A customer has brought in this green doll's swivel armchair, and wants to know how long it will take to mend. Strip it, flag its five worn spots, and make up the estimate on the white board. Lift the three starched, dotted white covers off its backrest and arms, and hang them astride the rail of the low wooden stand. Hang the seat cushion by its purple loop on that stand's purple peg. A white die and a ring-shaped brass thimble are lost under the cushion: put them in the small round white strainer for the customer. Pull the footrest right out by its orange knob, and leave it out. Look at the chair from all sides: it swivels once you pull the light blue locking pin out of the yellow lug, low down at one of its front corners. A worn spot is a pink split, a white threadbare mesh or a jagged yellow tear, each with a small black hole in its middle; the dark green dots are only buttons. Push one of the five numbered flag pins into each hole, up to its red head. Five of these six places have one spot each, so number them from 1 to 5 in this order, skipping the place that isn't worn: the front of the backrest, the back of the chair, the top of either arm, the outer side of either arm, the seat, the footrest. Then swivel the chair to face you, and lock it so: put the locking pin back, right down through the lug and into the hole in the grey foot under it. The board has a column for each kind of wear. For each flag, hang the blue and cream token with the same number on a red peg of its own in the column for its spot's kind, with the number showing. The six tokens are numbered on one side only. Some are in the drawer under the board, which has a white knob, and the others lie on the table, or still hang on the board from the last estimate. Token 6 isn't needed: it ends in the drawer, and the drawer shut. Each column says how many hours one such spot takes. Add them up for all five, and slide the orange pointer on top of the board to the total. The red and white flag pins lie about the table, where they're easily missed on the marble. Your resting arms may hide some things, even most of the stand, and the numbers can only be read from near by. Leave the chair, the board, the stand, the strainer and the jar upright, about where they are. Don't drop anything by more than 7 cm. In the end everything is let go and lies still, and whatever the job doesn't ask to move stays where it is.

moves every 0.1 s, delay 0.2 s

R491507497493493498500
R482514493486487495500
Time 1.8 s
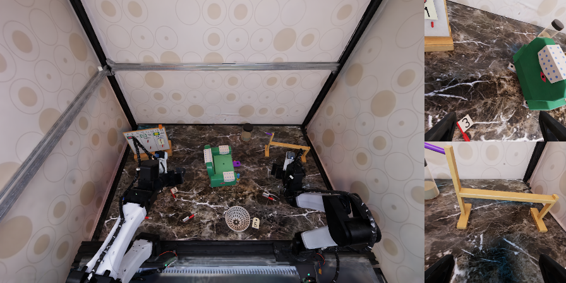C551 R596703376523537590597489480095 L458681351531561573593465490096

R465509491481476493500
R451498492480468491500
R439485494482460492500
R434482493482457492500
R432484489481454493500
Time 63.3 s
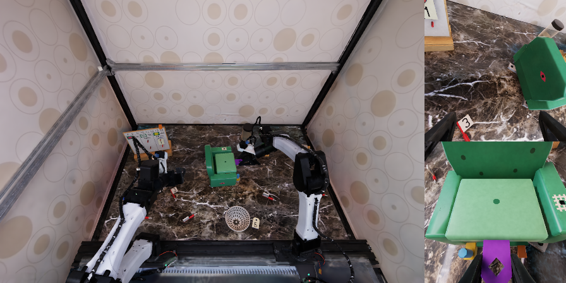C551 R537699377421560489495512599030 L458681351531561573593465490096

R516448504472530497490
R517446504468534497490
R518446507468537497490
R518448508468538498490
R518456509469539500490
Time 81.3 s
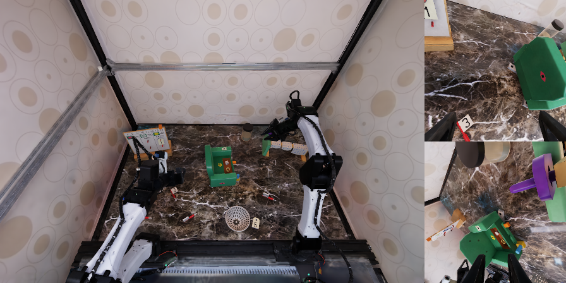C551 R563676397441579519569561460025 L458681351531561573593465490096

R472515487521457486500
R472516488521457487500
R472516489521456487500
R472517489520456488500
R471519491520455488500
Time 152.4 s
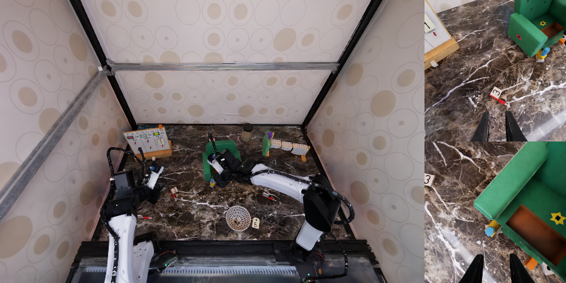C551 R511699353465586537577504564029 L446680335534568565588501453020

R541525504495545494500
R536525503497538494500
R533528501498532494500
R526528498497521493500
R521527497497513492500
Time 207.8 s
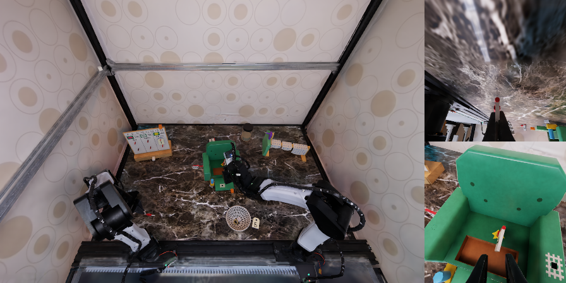C551 R521693365469553579592497538019 L428708317541589479522513597003

R574498480484497485500 L541480515495519537498
R572500479483495486500 L540478518500520539498
R566495478484493491500 L540478520506520539498
R562488479485492494500 L539480522510521539498
R558483480487492498500 L539479524516521537498
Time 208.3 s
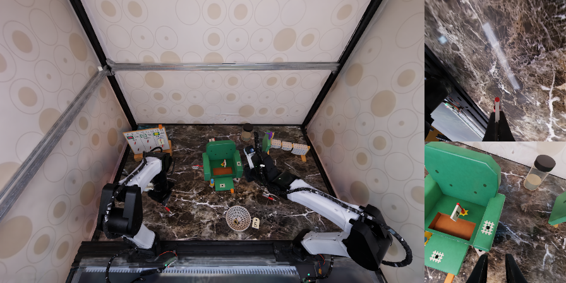C551 R549685361478566572592490537019 L452703325491594466549534580003

R556481480489491500500 L540477527521522535498
R554482479491491502500 L543475530527523531498
R552481479492490504500 L545474532531524528498
R549480480495491505500 L549474534535524523498
R547479482497492506500 L552474536537525519498
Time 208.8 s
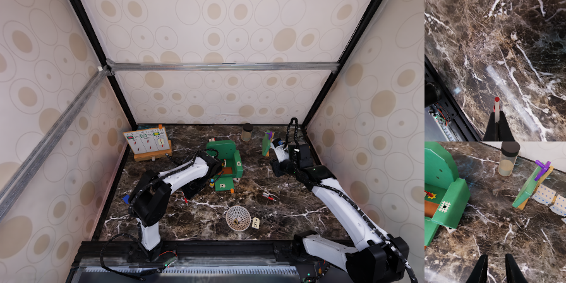C551 R577675360480572566593493536019 L476698333451587500563536569003

R538483484499494506500 L555473537540526513498
R531486488499495506500 L559472537541527509498
R519492491499496505500 L562471536542527503498
R512495493499497504500 L567471535542528498498
R503497492499497504500 L559475530537524495498
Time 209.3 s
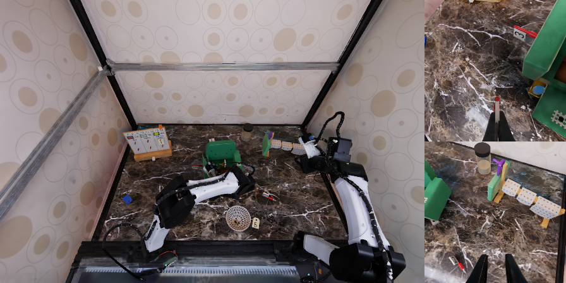C551 R598667359479571567594497533019 L500694341449569551581519555003

R499498493499498503500 L551478525532521494498
R496499493499498503500 L531491516521514497498
R496500494499498503500 L518499510514508498498
R496500494499498503500 L509497506509504499498
R496500494499498503500 L504495504507503501498
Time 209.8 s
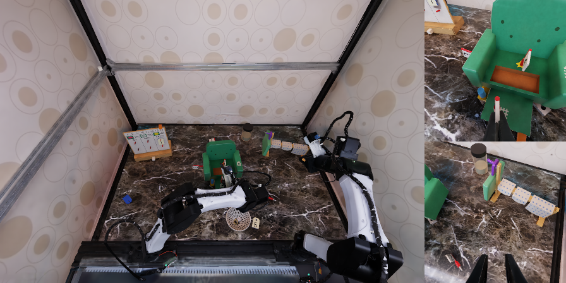C551 R600667359479571567594497533019 L515695347467554578592501539003

R496500494499498503500 L503493503506502502498
R496500494499498503500 L502491503506502502498
R497499494 L503490503506502502498
R497499495 L503490503506502502498
R498499497 L503490503506502502498
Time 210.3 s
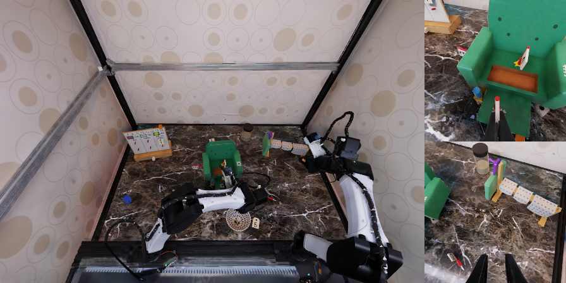C551 R599667358476571566594499534019 L515696347467553578592500538003

R499498498 L503490503506502502498
R500497499 L503492503505502501498
R500497499 L502494502503502501498
R500498500 L501496501
L500497500
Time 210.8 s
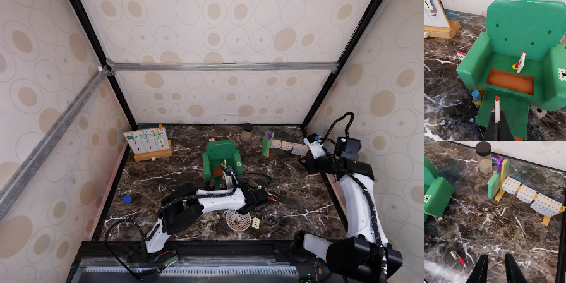C551 R599667357475571566594501535019 L515694348468549581593500537003

L500497500
L500498500
hold
hold
hold
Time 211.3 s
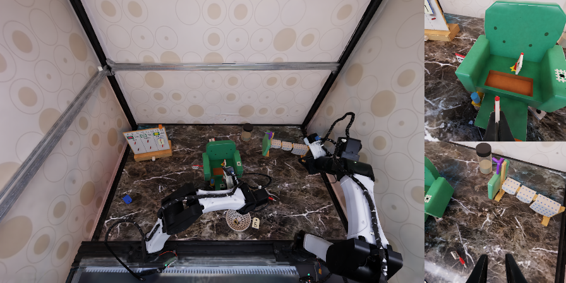C551 R599666357475571566594500535019 L516694348468548582593501536003

hold
hold
hold
hold
hold
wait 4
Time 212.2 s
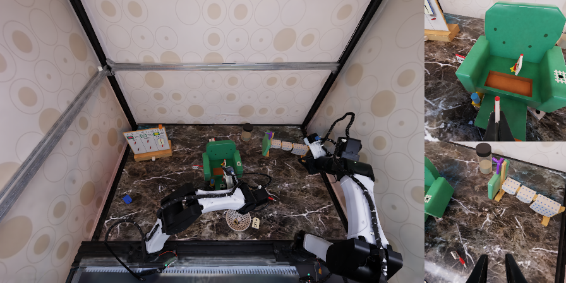C551 R599666357475571566594500535019 L516694348469548582593500536003

L500506498
L501511497499500501498
L501511497
L503513497
L503515497499500502498
L503518497
L502518497
L502521497498500503498
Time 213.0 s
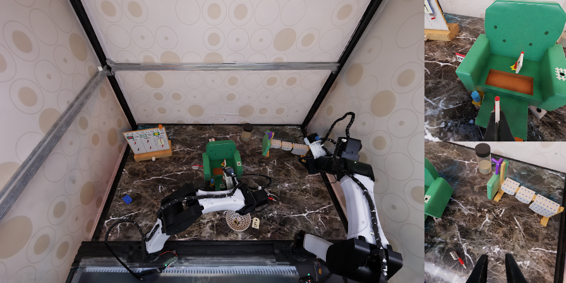C551 R599666357476571566594500535019 L516694347469548582594500535003

L502524498498500503498
L502523498498500503498
L502521498498500503498
L502518498499500503498
L502516498499500503498
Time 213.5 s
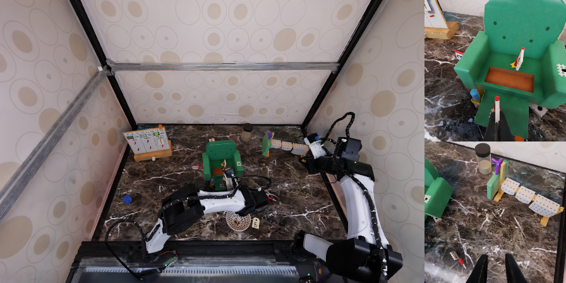C551 R599666357476571566594500535019 L516697347469548582594501535003

L501516498498499503498
L501516499498499503498
L501513499
L501506499
hold
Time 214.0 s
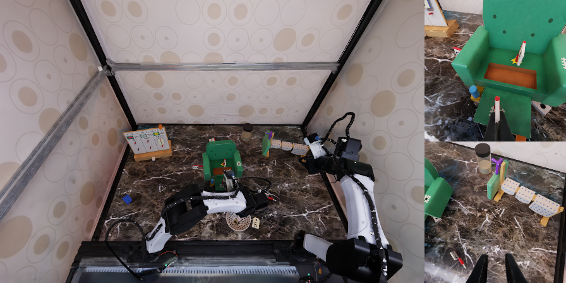C551 R599666357476571566594500535019 L516701347467548581593504536003

L501497500
L501497500
L500498501
hold
hold
